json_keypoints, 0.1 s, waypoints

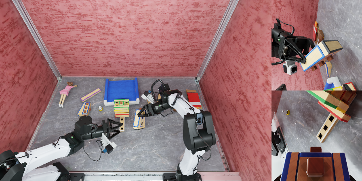R 316 -104 138, -8 80 -60, 48 -49 -72, 73. L 216 25 165, 31 -91 -28, -13 25 -96, 68. Camera -126 -62 893, 64 0 -77, 0 -100 0
{"right": {"points": [325.7, -199.8, 210.2, 293.7, -81.0, 172.1, 338.8, -127.0, 104.8]}, "left": {"points": [179.2, 134.7, 198.3, 210.1, 36.3, 122.9, 221.7, 14.5, 207.1]}}

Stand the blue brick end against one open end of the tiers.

{"right": {"points": [332.1, -200.0, 199.1, 305.0, -92.5, 146.1, 344.0, -110.7, 115.6]}, "left": {"points": [179.7, 135.4, 198.3, 210.3, 37.0, 122.4, 221.9, 14.9, 207.8]}}
